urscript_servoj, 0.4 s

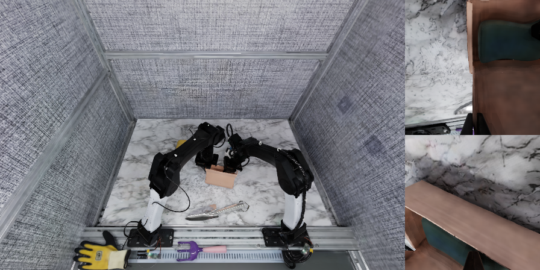R joints 28 115 80 -49 -29 30, 304 -50 39, -16 47 -87, -5 -88 -46, 0. L joints -39 122 115 -92 8 -26, 271 51 130, -20 0 -98, -23 -97 5, 5. Camera -124 72 881, 64 0 -77, 0 -100 0
servoj([0.4855, 2.0086, 1.4005, -0.8634, -0.5147, 0.5149]) # right
rq_move(255) # right
servoj([-0.6884, 2.1269, 2.0061, -1.6093, 0.1330, -0.4496]) # left
rq_move(242) # left

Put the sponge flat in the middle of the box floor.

servoj([0.4406, 1.9165, 1.4082, -0.9113, -0.5731, 0.5146]) # right
servoj([-0.6884, 2.1269, 2.0061, -1.6037, 0.1262, -0.4497]) # left
